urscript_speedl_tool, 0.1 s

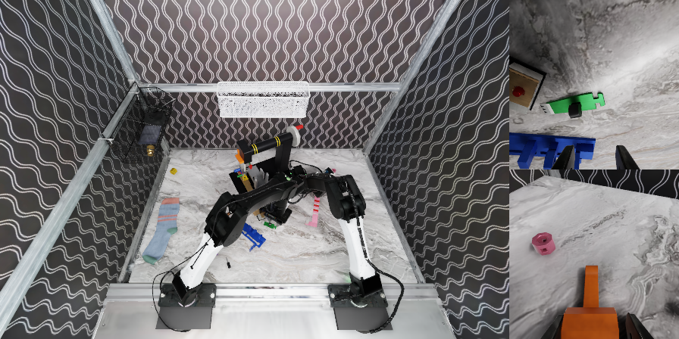R 363 888 615, 83 42 37, 41 0 -91, 47. L 82 835 389, -8 99 -11, 83 0 -55, 34. Camera 900, 0 78 63, 100 0 0

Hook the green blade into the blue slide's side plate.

speedl(in_tool([0.000, 0.000, 0.000, 0.00, 0.00, 0.00]), a=5) # right
rq_move(126) # right
speedl(in_tool([0.008, -0.016, 0.001, 0.00, 0.00, -0.16]), a=5) # left
rq_move(163) # left
